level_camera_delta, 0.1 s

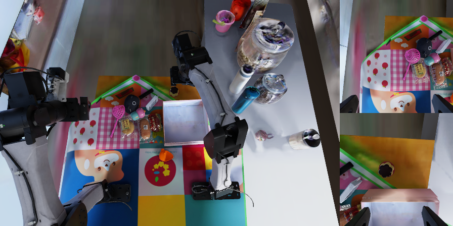R 65 717 393, -2 97 26, 100 1 5, 66. L -298 580 226, 1 87 50, 100 -2 2, 92. Camera 889, 1 94 33, 100 -1 0

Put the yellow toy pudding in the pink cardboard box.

R485523508493502498499
